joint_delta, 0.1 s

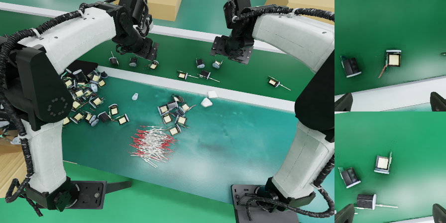R joints 13 124 104 -47 16 30, 508 -242 109, 43 -18 -88, -36 -93 1, 93. L joints -22 133 119 -48 0 0, 522 98 109, 43 -18 -89, -38 -92 0, 93. Camera 55 -5 557, 41 1 -91, 1 -100 -1

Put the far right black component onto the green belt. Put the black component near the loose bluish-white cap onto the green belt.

done
